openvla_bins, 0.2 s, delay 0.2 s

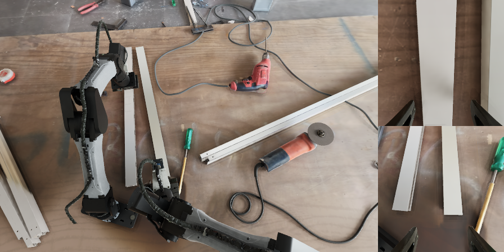R -100 190 691, -24 -22 95, 97 -15 21, 62. L -279 -176 938, -1 18 98, 99 -15 4, 71. Camera 814, 0 -42 -91

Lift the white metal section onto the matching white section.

128 128 128 128 128 128 169 128 128 128 128 128 128 197
